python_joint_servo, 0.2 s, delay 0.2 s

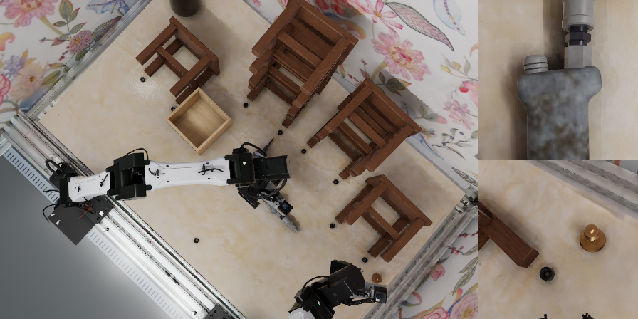R joints -10 87 43 -5 19 39, 358 -427 72, 54 -43 -72, -77 -61 -21, 24. L joints -43 139 124 -58 18 47, 360 -99 52, -1 -40 -91, -100 3 0, 66. Camera 277 -71 1146, 10 8 -99, 67 -74 0
right.servo_j([-0.181, 1.524, 0.746, -0.091, 0.329, 0.678])
right.gripper.move(0.024)
left.servo_j([-0.744, 2.435, 2.164, -1.015, 0.314, 0.813])
left.gripper.move(0.066)

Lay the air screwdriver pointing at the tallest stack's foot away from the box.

left.servo_j([-0.757, 2.458, 2.280, -1.090, 0.319, 0.802])
